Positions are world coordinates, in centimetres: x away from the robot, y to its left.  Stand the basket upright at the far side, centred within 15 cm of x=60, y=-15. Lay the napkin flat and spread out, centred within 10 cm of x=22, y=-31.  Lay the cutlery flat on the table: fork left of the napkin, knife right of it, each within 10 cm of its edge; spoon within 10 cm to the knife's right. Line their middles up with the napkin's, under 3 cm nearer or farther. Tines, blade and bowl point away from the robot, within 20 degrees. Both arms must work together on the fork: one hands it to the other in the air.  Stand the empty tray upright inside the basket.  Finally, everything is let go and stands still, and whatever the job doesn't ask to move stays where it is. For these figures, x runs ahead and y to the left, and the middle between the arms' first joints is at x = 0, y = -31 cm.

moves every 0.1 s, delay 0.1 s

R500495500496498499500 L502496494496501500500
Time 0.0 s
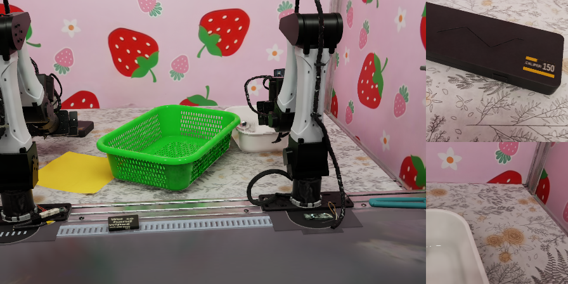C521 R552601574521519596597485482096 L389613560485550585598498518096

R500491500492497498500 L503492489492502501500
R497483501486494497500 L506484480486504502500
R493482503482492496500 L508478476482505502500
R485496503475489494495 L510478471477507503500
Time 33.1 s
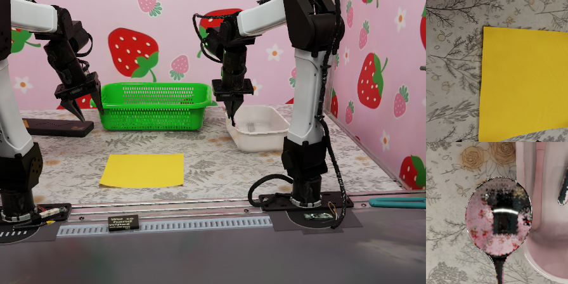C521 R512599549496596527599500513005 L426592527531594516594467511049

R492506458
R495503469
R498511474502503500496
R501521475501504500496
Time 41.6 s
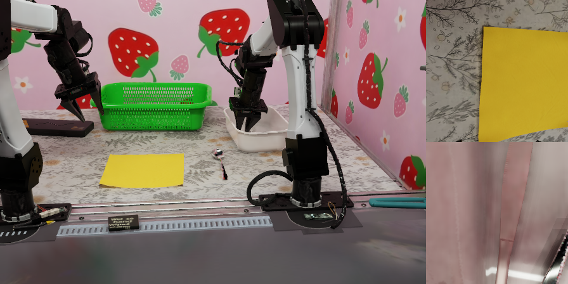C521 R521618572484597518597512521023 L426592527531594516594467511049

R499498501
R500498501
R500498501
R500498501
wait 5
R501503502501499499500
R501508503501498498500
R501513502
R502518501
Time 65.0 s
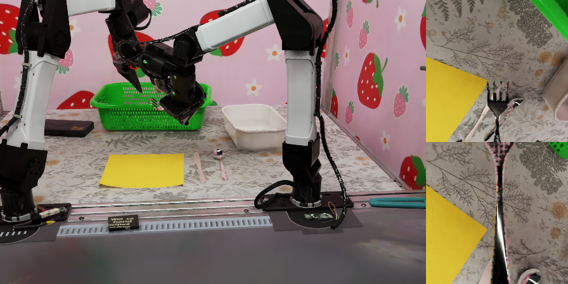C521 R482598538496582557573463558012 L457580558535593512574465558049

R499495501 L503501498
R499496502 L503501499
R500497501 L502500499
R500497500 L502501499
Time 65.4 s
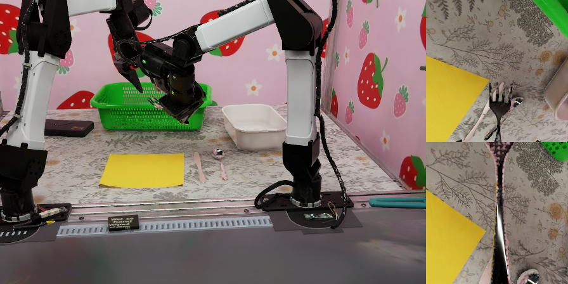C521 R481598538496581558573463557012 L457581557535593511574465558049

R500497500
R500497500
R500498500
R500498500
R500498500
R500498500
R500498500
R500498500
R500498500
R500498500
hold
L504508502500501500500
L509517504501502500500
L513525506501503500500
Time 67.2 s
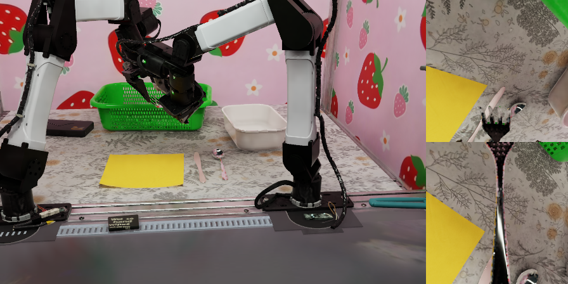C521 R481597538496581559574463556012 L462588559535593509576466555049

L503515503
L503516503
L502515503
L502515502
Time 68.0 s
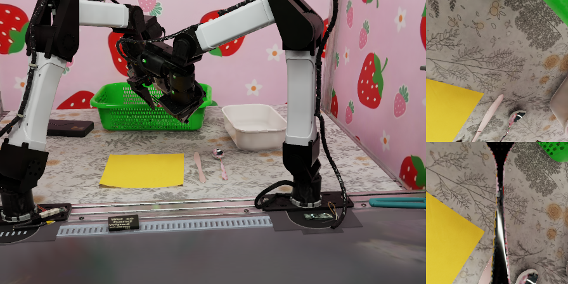C521 R481597538496581559574463556012 L465593560536593510576465555049

L499511501
L498508500
L498508500501500501460
L498508500500500501460
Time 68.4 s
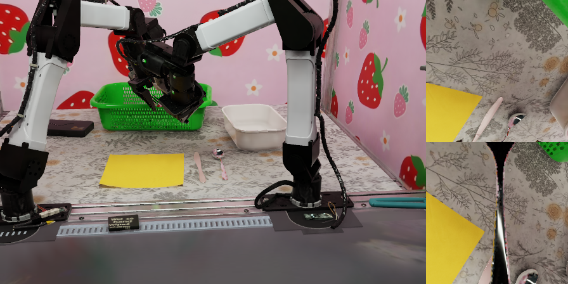C521 R482597538496581559574463556012 L465595560536593510576465555029

L498506500500500501472
R497500500 L498504501501500501479
R497500500 L498504501501500501479
R497500500 L498504501501500501479
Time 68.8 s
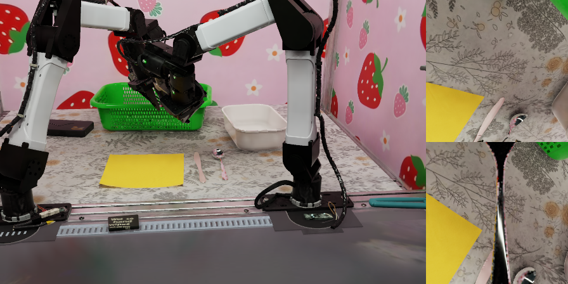C521 R482597538497581559574462555012 L465595560536593509576465555022

R497500500 L498504501
R497500500 L498504501
R497500500 L498504501
R497500500 L498504501
R496499501 L498502502
R496499502 L498501503
R496498502 L498501503
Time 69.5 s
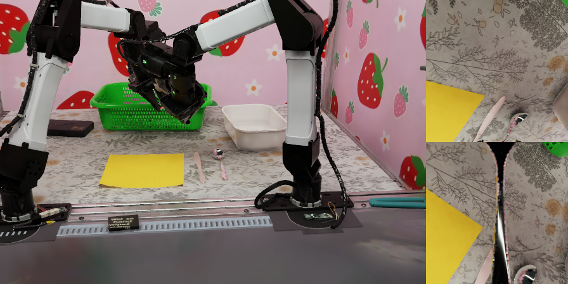C521 R483598537498582558574462556012 L465596559537593508575465556022

R496498502 L498501503
R496498502 L498500503
R496498502 L498501503
R496498502 L497500503
R496498502 L498500503
R496498502 L498500503
R496498502 L498500503
R496499502 L498500503
R496499502 L498500503
R496499502 L498500503
R496499502 L498500503
R496499502 L498500502
R496499502501499502523 L498500502
R497499502501499502523 L498500502
R498499501500500501518 L498500501
R507503497498501497500 L500498498
R512506494497501495500 L501497497
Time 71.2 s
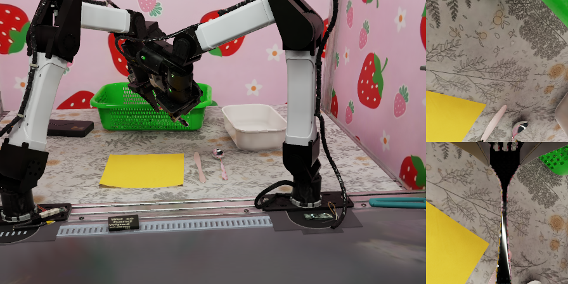C521 R478595539491579561575465556034 L464597561534593511577466554022

R514509493496501494500 L501497496
R516498485496501493500 L502497496
R517488476496502493500 L502497496
R526483474494509495500 L502497496
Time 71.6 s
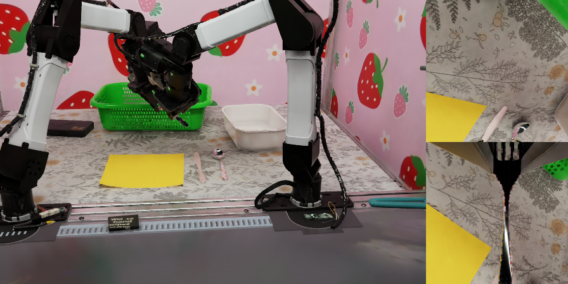C521 R477594539489578561575466557034 L464597561534593512577466554022

R538485478492517497500 L502497496
R550499488490525498500 L491500489496503500490
R555511494489529497500 L480503483495507502490
R552517497489528497500 L468506476493510505490
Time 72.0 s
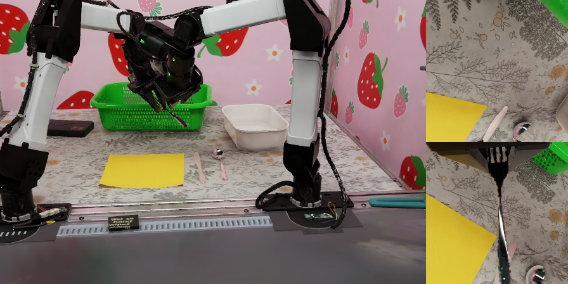C521 R480586534490579560584475548034 L463599560532594509579468552022

R550518498489527497500 L461502472493512505490
R546517496490524497500 L458497473494513504490
R544517494490523497500 L458496472494514504490
R544518493490523497500 L459498471493515504490
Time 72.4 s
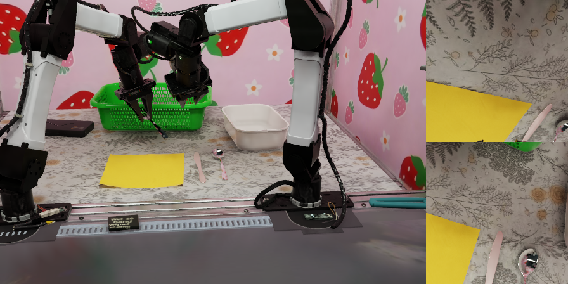C521 R486586537497581558593481532034 L453602553527596500586476546022

R544519492489523497500 L458501469492515505490
R539519490490518495500 L469499475493511503490
R540519490490517494500 L468498475493511503490
R541519489490518494500 L465498474493512504490
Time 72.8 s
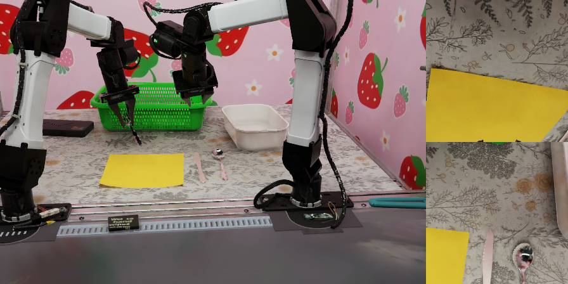C521 R490587539501582557598488517034 L443605547523597491592482536022

R544520491490521495500 L458501470491513505490
R540518489490517494500 L466498475493510504490
R540518488490518494500 L467499474492511504490
R540518488490519495500 L465500472492512503490
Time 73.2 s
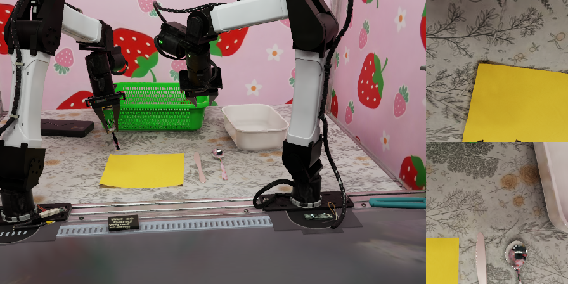C521 R494588540505583555600492503034 L433607542517597483596487526022

R543519489490521495500 L459502468490513504490
R548520490490525496505 L460510469490512504490
R550520489490528496505 L465517472491511504490
R552520489491531497500 L478522479493508502490
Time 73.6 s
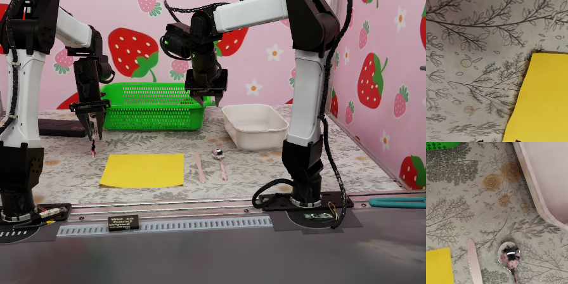C521 R500589542510584553599497486037 L423611535512596474598492516022

R552519488491532497500 L487524488496505501490
R552519487492532497500 L494521495
R552519487492532497500 L496522497
R552519486492532496500 L496520496497499500490
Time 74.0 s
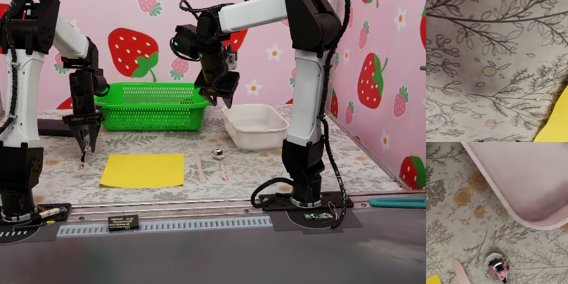C521 R508590545518585549592504460038 L420618531509595472599493509022

R552518486493533496500 L496518495496498500490
R552518485493533495500 L496515494496498500490
R552519485493533494500 L496514494496498501490
R552520484494532493500 L496511493496498501518
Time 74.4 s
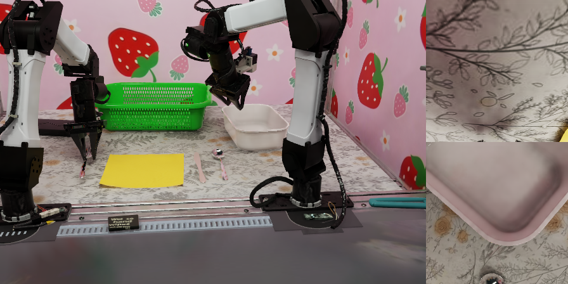C521 R516591548524586545576512436038 L420623532509596473599493509022

R552520484494532493500 L496507492495498501518
R552521484494532492500 L496504492495498501516
R550519484494531491500 L496502491495498501500
R543518482493524490500 L496502491495498501500
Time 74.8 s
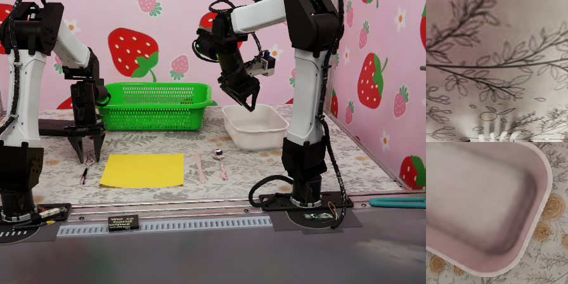C521 R525593551532586540551520416038 L420625532510596473599492509038

R540517480492521489505 L496502491494498501500
R538516479492519489505 L496502490494498501500
R538516479491518489500 L496502490494498501500
R537516478491517489500 L495502490494498501500
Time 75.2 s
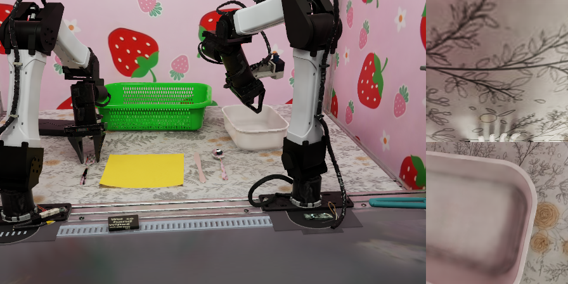C521 R528594553536585539539524411043 L420625532510596473599492509038

R534515477490514489500 L495502490494498501500
R533515477490513488500 L496502490494498501500
R533515477490513488500 L496502490494498501500
R534516477490514489500 L495502490494498501500
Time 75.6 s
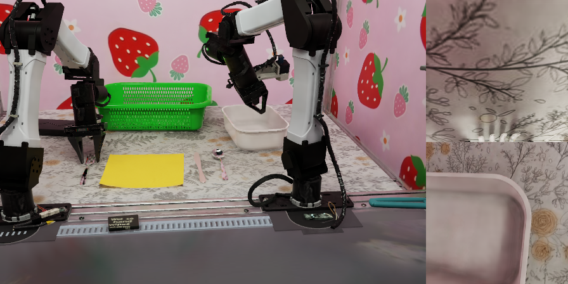C521 R532594554540584537528527408043 L420625532510596473599492509038

R532515477489512489500 L495502490494498501500
R528514476488509489500 L495502490494498501500
R525513476487506489500 L495502490494498501500
R524513476487505489500 L496502490494498501500
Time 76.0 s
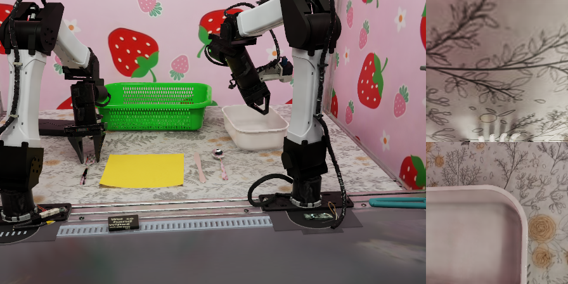C521 R534595554541584536523528407043 L420625532510596473599492509038

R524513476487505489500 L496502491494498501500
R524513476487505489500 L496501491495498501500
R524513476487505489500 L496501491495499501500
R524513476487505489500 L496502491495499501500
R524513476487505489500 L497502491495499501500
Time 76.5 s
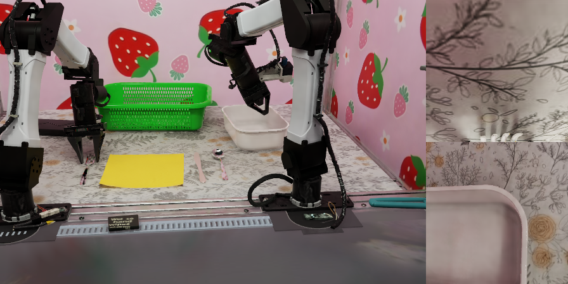C521 R534595554542584535523528407043 L420625532510596473599492509038

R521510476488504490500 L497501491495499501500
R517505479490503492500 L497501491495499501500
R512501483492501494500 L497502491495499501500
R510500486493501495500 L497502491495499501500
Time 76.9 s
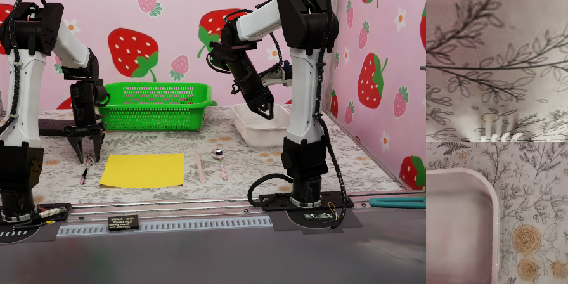C521 R537598552547583530520523405043 L420625532510596473599492509038

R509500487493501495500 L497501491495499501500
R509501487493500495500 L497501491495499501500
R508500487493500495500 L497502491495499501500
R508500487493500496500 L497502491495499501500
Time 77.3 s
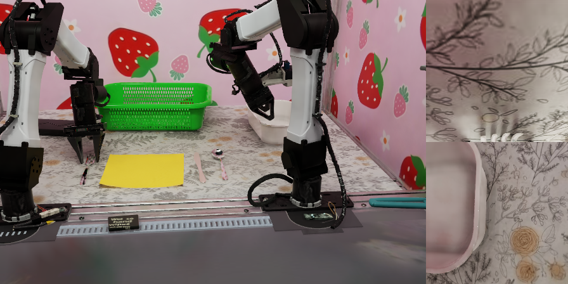C521 R537598552548583530520523405043 L420625532510596473599492509038

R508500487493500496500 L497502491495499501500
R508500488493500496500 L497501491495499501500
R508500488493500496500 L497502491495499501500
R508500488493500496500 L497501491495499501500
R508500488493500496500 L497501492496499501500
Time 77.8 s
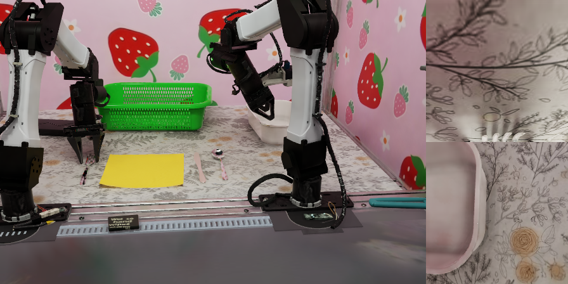C521 R538598552548583530520522405043 L420625532510596473599492510038

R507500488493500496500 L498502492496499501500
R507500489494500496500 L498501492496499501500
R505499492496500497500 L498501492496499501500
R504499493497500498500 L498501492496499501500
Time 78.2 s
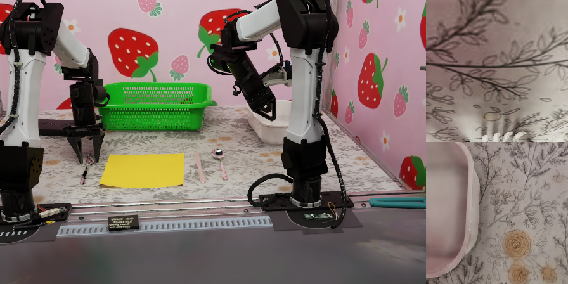C521 R539598550550583527520519404043 L419625532510596472599492510038

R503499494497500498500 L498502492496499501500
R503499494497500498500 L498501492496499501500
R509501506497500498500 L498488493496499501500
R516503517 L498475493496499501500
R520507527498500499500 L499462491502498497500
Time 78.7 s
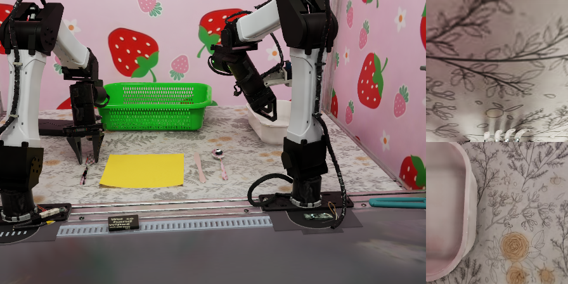C521 R542599551551583524518516403043 L419624530509594468599494510038

R519507533 L500451493509497494500
R513506530 L500451493512497493500
R511510525501496500500 L503451488515496489500
R511515520501496500500 L505455484516496486500
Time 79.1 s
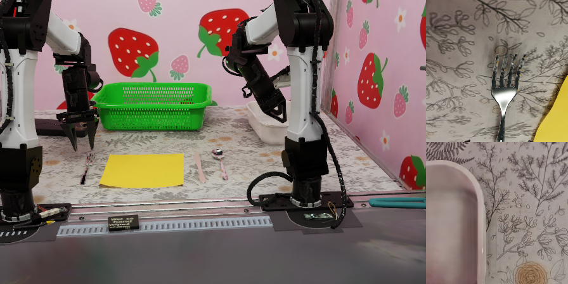C521 R548603559552583522517516403043 L418611528514597479599489512038

R511519515500497500500 L506455481518496483500
R511522510499497500500 L508452485521496482500
R506516507499497500500 L509465492516498486500
R504512506500496500500 L510469493515499486500
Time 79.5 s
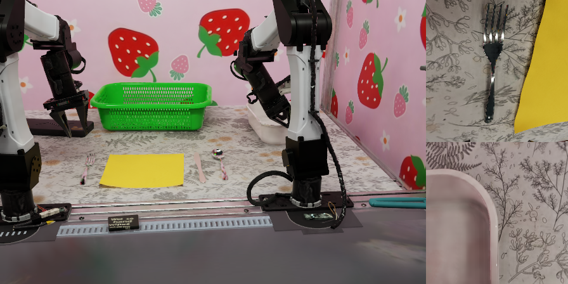C521 R552608562552582522517516403043 L417600522525597495596476515038

R502510506500497500500 L509473494513499487500
R503511504 L508472494514499487500
R502509502 L508474498513499489500
R503509501 L509477499512500490500
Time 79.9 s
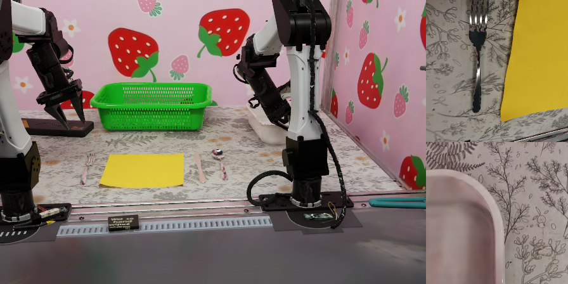C521 R553611564552582524517517403043 L418594519533594506593466515038

R503508501 L508481499510500491500
R503509502 L507481499510501492500
R503508502 L507481500510501492500
R503509502 L507485502509501494500
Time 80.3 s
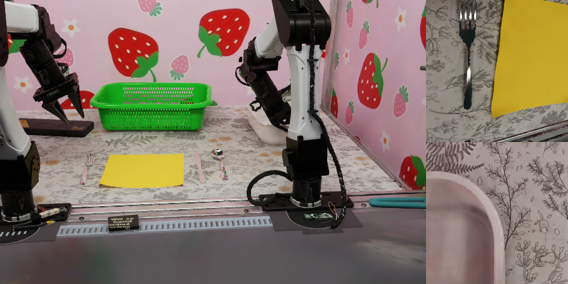C521 R554613565552582524517517403043 L418590517538592511591461514038

R503509501 L507488503507501495500
R503510501 L506490504507502496500
R502509501 L506491505506501496500
R501506501499498501460 L506491505507501496500
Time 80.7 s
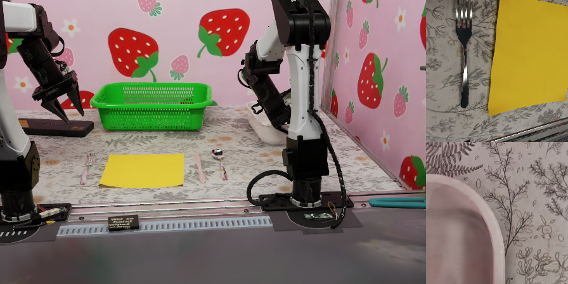C521 R556616565552582524517517403043 L418589517539591513590459514038

R499504500499498501460 L506491505507501496500
R499503500499498501480 L506490505507501496500
R498503499498498501495 L506489506507501496500
R498503499498498501495 L506489506507501496500
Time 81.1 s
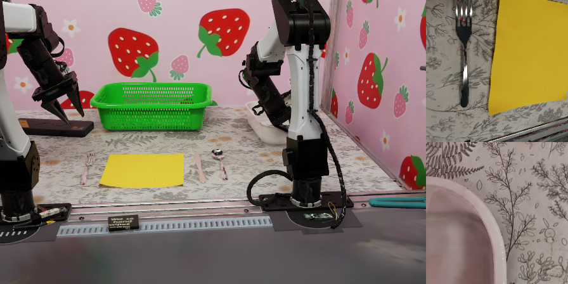C521 R556616566552582524518517403006 L418589516540591512590459514038

R498503499498498501495 L506489507507501496500
R498503498 L506489507507501496500
R498503498 L505489506507501496500
R498503498 L505490507507501496500
R498503498 L505490507507501496500
R498503498 L506490506507502496500
R498503498 L506490506507502496500
R498503498 L506490506507502497500
R498503498 L505490506507501497500
R498503498 L505490506507501497500
R498503498 L505490506507501497500
R498503498 L505490506507501497500
R498503498 L505490506507501497500
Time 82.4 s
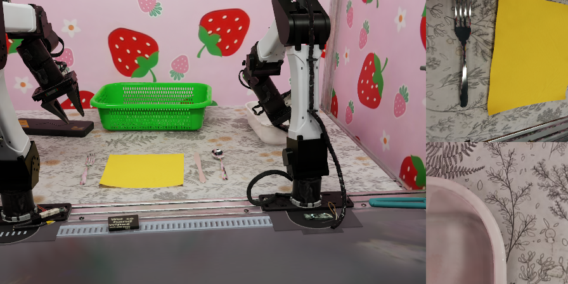C521 R556616566552582524518517403006 L418589516540591513590458514038

R498503498 L505491506506501497500
R498503498 L504493505504501497500
R498503498 L503496505503501498500
R498503498 L502496505503501499500
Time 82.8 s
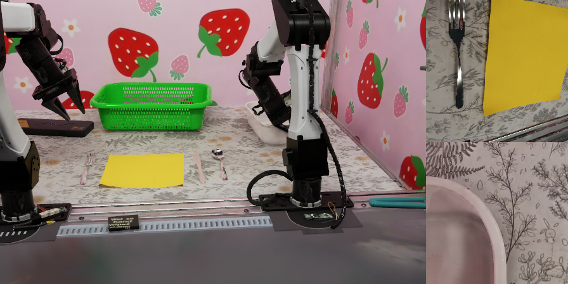C521 R556616566552582524518517403006 L419587516542589515589456512038

R498503498 L502497505
R498503498 L501497505
R498503498 L501497504
R498503498 L501497504
R498503498 L501497504
R498503498 L501497504
R498503498 L501497504
R498503498 L501497504
R498503498 L501497504
R498503498 L501497504
R498503498 L501497503
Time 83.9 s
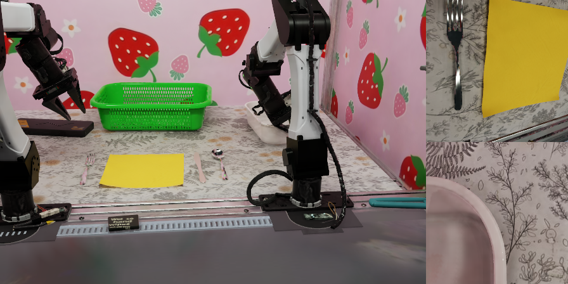C521 R556616566552582524519517403006 L419587517542589516589456512038

R498503498 L500498502
R498503498 L500498502
R498503498 L500498502
R499489498 L500498502
R499476499 L500498501
R500453499 L500498501
R501432501500498501495 L500498501
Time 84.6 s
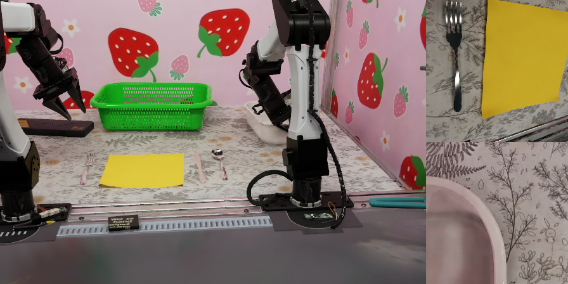C521 R556615566551583523519515403006 L420587517542589516589456511038

R501417502502492503495 L500498501
R503429504506494502495 L500498501
R503427503506490504495 L501498501
R494437507504485504495 L501498501
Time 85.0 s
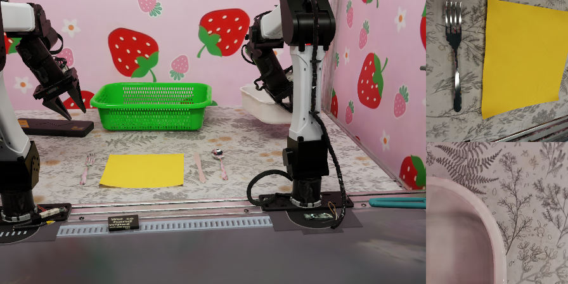C521 R555598566547585523527511404006 L420587517543589517589455511038

R485437514504480506495 L500498501
R473448522507479506495 L500498502
R466459525508480506495 L500498501
R463470526509482505495 L500498501
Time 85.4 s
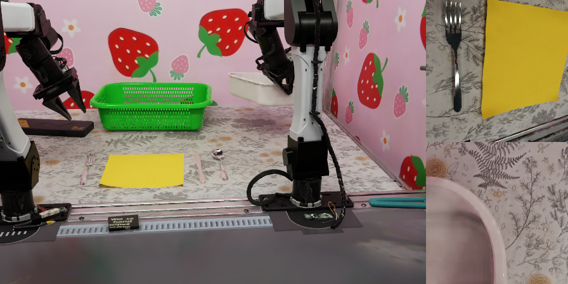C521 R552586569538588528544509411006 L420587517543589517589455511038

R458477530509483505495 L500498502
R457481534510484505495 L500498501
R456480538511484506495 L500498501
R454477540513484506495 L500498501
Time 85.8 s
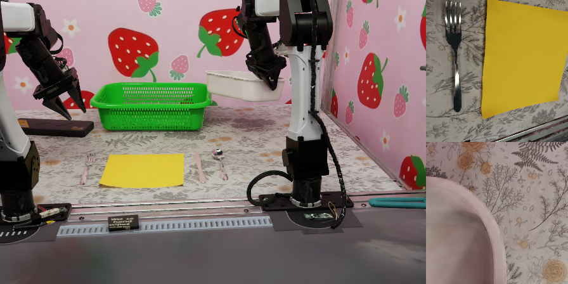C521 R541586573529590532561508421006 L420587517543589517589455511038

R453474542515484507495 L500498502
R452473543516484507495 L500498502
R451473543516484507495 L500498502
R450474543516484507495
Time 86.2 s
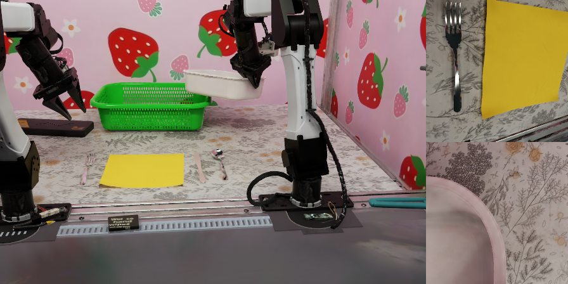C521 R529586581520590538574511433006 L420587517543589517589455511038

R449473542517484507495
R449472542518484507495
R449469543518484508495
R448468544519484508495
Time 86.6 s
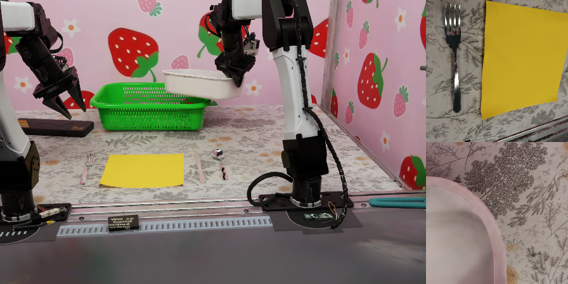C521 R517588589512589543584514448006 L420586518543589517589455510038

R447466544520484508495
R446465543520484508495
R445464543520484508495
R445463543521484509495
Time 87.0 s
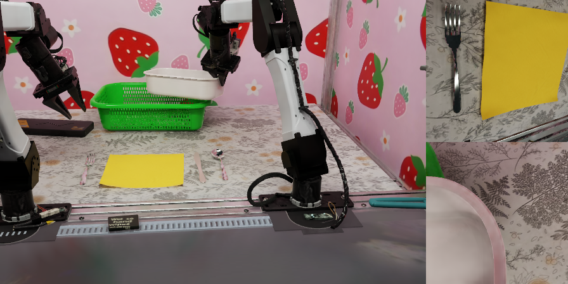C521 R503589598502587550593517467006 L420586518543589517589455510038

R445462542521484509495
R445460542522484509495
R444463542522485508495
R444466541521485508495
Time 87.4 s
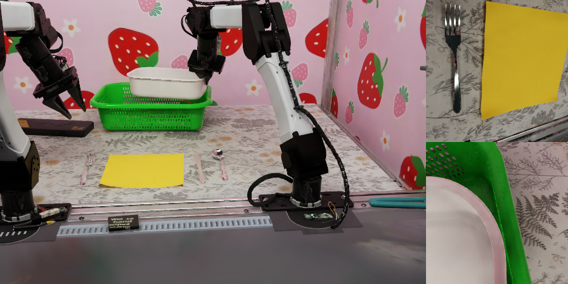C521 R492590606495584555597518482006 L420586518543589517589455510038

R448467537520487508495
R458479530515490508495
R468489523511493507495
R475484519510496508495
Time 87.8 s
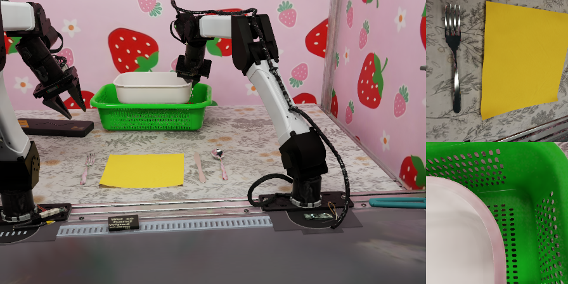C521 R482596612489581557599516496006 L420586518543589517589455510038

R479489517509499508495
R480492517508500508495
R481483517509501509495
R481491516507501508495
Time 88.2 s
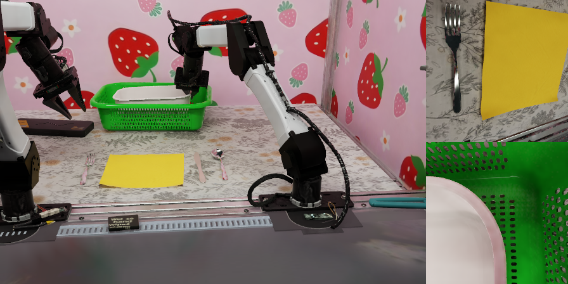C521 R481606612491585553599512498006 L420587518543589517589455511038

R481493516507501508495
R481488515507501508495
R482489514507501508495
R485494512506501507495
